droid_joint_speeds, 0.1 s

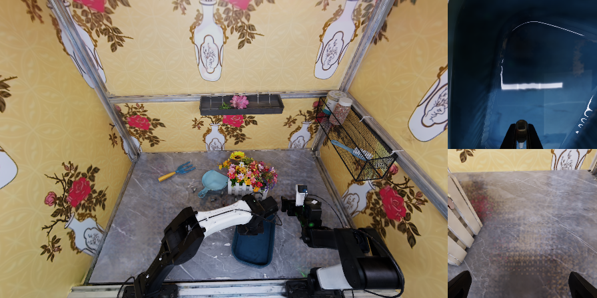R joints -1 84 14 43 -2 2, 350 -306 84, 90 1 -43, 0 -100 -3, 93. L joints -63 127 104 -64 -3 -60, 212 -82 60, 8 -1 -100, -4 -100 1, 10. Camera -104 13 892, 70 0 -71, -2 -100 -2

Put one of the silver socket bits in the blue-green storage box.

[0.00, 0.00, 0.00, 0.00, 0.00, 0.00, 0.00, -0.01, 0.04, -0.14, 0.18, -0.01, 0.05, 1.00]
